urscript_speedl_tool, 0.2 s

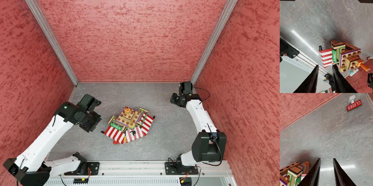R 251 709 512, -10 83 55, 92 28 -26, 31. L -237 668 309, 13 97 22, 53 -25 81, 34. Camera 893, 1 77 63, 100 -1 0

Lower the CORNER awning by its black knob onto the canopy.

speedl(in_tool([-0.016, 0.019, 0.039, 0.00, 0.13, 0.01]), a=5) # right
rq_move(167) # right
speedl(in_tool([0.008, -0.064, 0.034, -0.36, -0.63, -0.07]), a=5) # left
rq_move(164) # left
